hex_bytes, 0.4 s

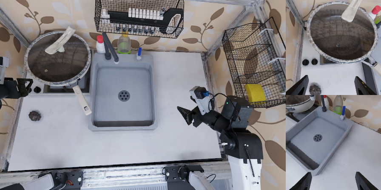R 244 556 164, -48 62 62, 79 1 61, 73. L -410 586 242, 10 72 69, 99 -9 -5, 75. Camera 862, 11 94 33, 99 -12 0

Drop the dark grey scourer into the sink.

8008008008008008003895AB7718408C1760758354
